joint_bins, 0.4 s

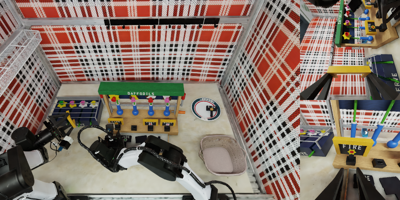R joints 69 129 77 12 60 34, 316 113 77, 94 3 -34, 5 -100 4, 30. L joints 32 82 19 64 76 89, 312 303 203, 71 -70 0, -2 -2 -100, 77. Camera -130 -72 877, 64 1 -77, 0 -100 -1

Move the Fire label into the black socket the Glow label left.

127 129 129 128 128 128 82 128 128 128 128 128 128 100
